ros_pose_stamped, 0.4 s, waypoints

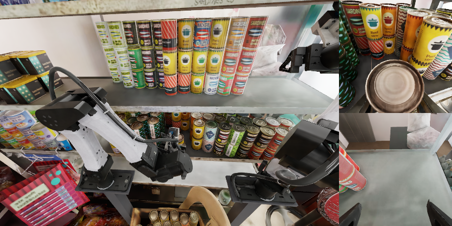R 193 -360 424, 83 0 -56, -1 -100 -1, 92. L 139 14 110, 92 -27 -28, -27 -96 6, 52. Camera -245 5 570, 79 8 -60, 8 -100 -4
right_pose: {position: {x: 0.1925, y: -0.3601, z: 0.4239}, orientation: {x: -0.882, y: 0.008, z: -0.471, w: 0.004}}
right_gripper: {position: 0.0918}
left_pose: {position: {x: 0.1395, y: 0.0138, z: 0.1103}, orientation: {x: 0.795, y: -0.090, z: 0.590, w: 0.105}}
left_gripper: {position: 0.0525}

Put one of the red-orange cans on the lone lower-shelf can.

right_pose: {position: {x: 0.1926, y: -0.3601, z: 0.4240}, orientation: {x: -0.882, y: 0.008, z: -0.471, w: 0.004}}
left_pose: {position: {x: 0.1568, y: 0.0242, z: 0.0985}, orientation: {x: 0.790, y: -0.088, z: 0.604, w: 0.062}}
left_gripper: {position: 0.0398}
